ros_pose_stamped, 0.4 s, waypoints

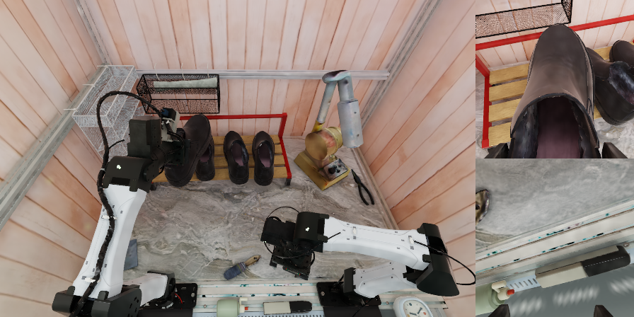R 48 -79 132, -16 7 -98, -37 -93 0, 61. L 346 247 378, 82 -16 -54, -20 -98 -2, 68. Camera -120 78 871, 64 -2 -77, -1 -100 1
right_pose: {position: {x: 0.0477, y: -0.0794, z: 0.1319}, orientation: {x: -0.978, y: 0.190, z: 0.086, w: 0.018}}
right_gripper: {position: 0.0610}
left_pose: {position: {x: 0.3457, y: 0.2474, z: 0.3779}, orientation: {x: 0.874, y: -0.092, z: 0.476, w: 0.040}}
left_gripper: {position: 0.0678}

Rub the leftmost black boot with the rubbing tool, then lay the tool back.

right_pose: {position: {x: 0.0476, y: -0.0796, z: 0.1319}, orientation: {x: -0.978, y: 0.190, z: 0.086, w: 0.018}}
right_gripper: {position: 0.0602}
left_pose: {position: {x: 0.3343, y: 0.1802, z: 0.3742}, orientation: {x: 0.879, y: -0.156, z: 0.445, w: 0.077}}
left_gripper: {position: 0.0271}
